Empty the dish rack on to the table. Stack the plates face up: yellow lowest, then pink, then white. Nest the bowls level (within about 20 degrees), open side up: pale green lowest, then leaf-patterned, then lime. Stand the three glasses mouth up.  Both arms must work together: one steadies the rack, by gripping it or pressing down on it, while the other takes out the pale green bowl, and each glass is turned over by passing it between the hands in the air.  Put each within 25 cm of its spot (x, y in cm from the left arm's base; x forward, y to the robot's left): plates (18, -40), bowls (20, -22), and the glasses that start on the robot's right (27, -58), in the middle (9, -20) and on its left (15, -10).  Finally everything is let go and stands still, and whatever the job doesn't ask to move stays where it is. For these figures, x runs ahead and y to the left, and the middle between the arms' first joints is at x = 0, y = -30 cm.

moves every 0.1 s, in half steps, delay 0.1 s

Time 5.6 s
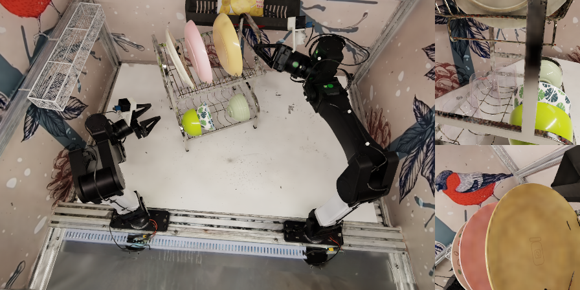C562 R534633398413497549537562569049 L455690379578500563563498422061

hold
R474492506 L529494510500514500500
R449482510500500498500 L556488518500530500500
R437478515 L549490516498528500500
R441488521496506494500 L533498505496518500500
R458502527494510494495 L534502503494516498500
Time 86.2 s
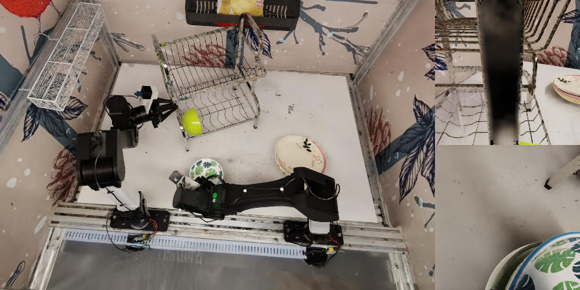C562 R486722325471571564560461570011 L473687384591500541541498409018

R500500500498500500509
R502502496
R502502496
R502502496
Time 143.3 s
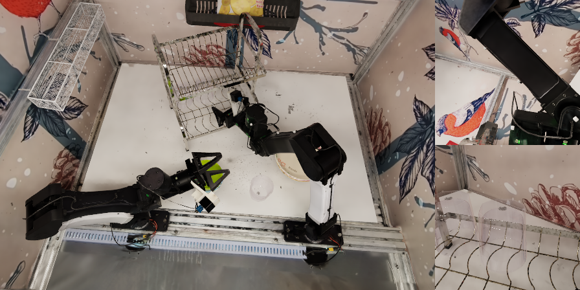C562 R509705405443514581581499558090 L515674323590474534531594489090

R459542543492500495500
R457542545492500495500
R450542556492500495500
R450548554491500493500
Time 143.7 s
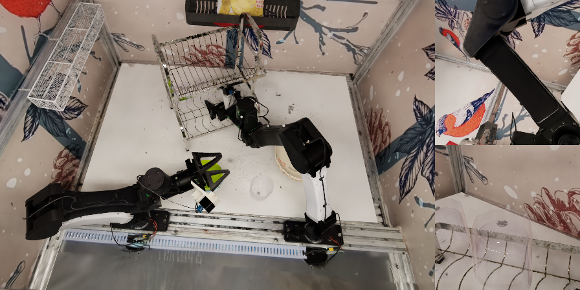C562 R502706415443513581581499558090 L515675323590474534531594489090

R466546533489500493500
R472544526489500493500
R474540524491498493500
R472536526492498495500
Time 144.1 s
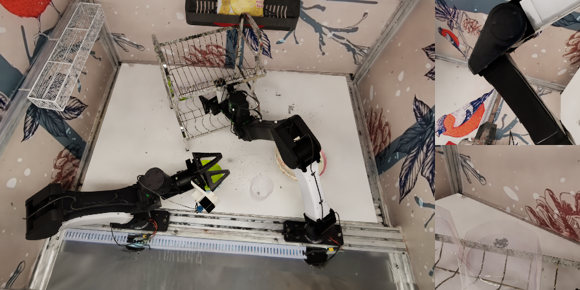C562 R497708421443514581582499558090 L515675323590474534531594489090

R473536520492498495500
R479538514491498493500
R481536512492498495500
R481534510492498495500
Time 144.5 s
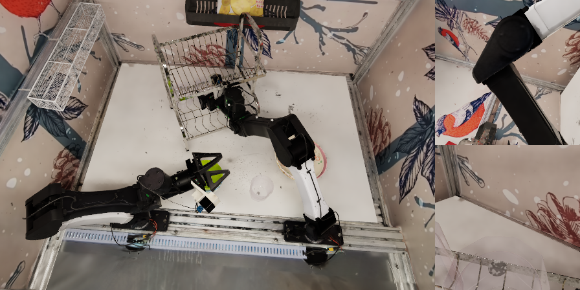C562 R494709425443514581582499558090 L515675323590474534531594489090

R483534507492498495500
R484532503492498495500
R484534503492498495500
R482534505492498495500
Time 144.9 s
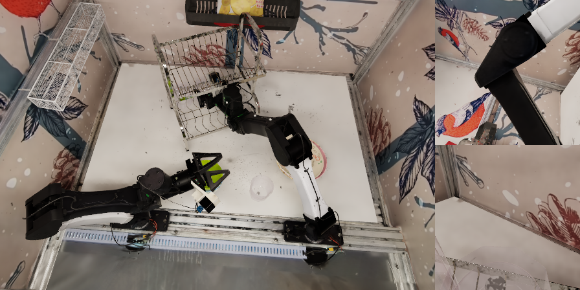C562 R493709428443514581582499558090 L515675323590474534531594489090

R486534503494498494500
R490536497494498494500
R494534494492498495500
R493532492494498494500
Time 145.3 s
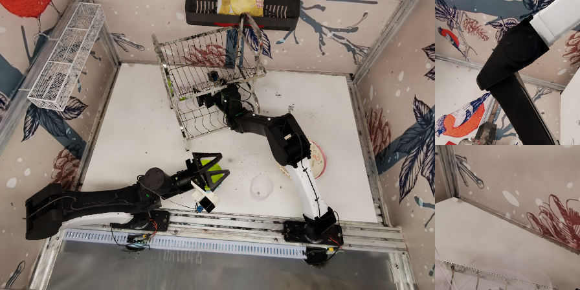C562 R491709429443514581582499558090 L515675323590474534531594489090

R493532492494498494500
R493530492494498494500
R494528494494500494500
R496522496496500496500
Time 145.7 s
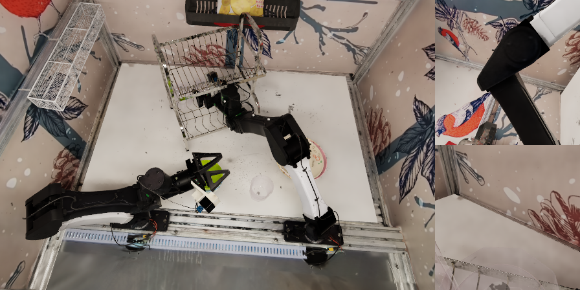C562 R491712428443517580581499558090 L515675323590474534531594489090

R498512498
hold
R502494502
R502494502
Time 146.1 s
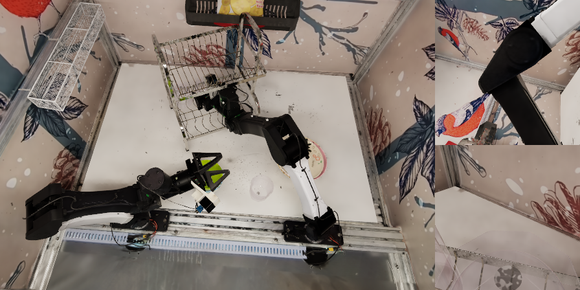C562 R490714428443519580581499558090 L515675323590474534531594489090

R502494502
R502494502
R502494502
R500494502
R500494502
R502494502
R500494502
R500494502500500500460
R500494500500500500460
R500496500500500500460
R500496500500500500460
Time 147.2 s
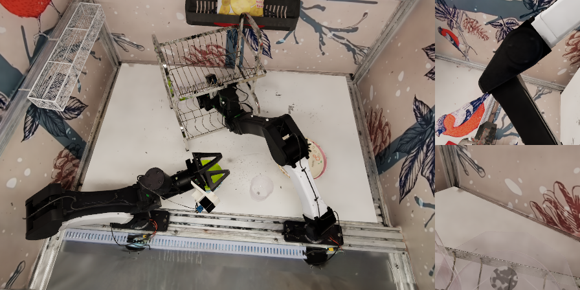C562 R490714428443519580581499558072 L515675323590474534531594489090

R500496500500500500460
R500484500
R500472500
R500462500
R502452500
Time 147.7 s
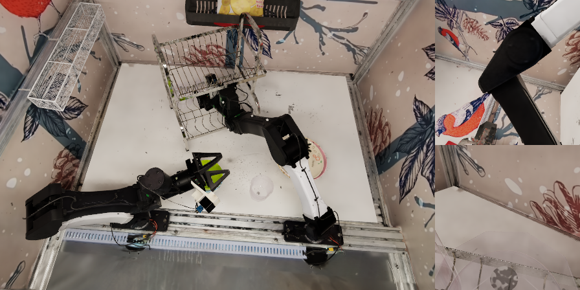C562 R490714428443520580581499558072 L515675323590474534531594489090

R502452498
R502454498
R502454498
R502454498504500504490
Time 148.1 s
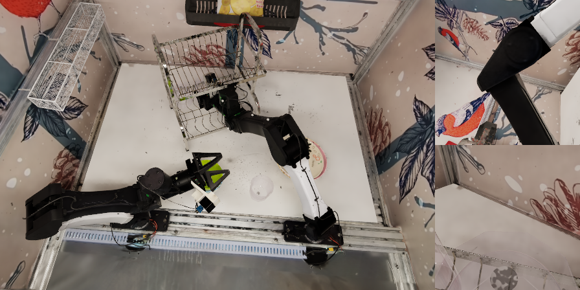C562 R490714428443521580581499558072 L515675323590474534531594489090

R502454500504500504490
R502454498504500504490
R500456500506500504490
R500458500508500505490
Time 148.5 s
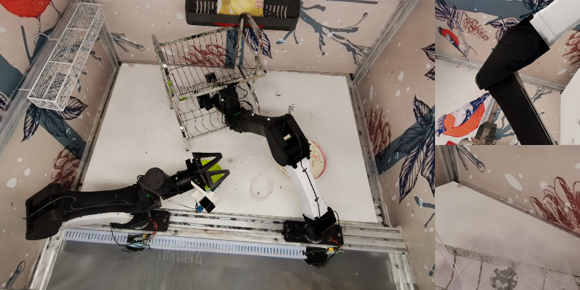C562 R491714428444523579581499558072 L515675323590474534531594489090

R500458502511500507490
R498460502511500507490
R498464502509500507490
R498472502508500505490
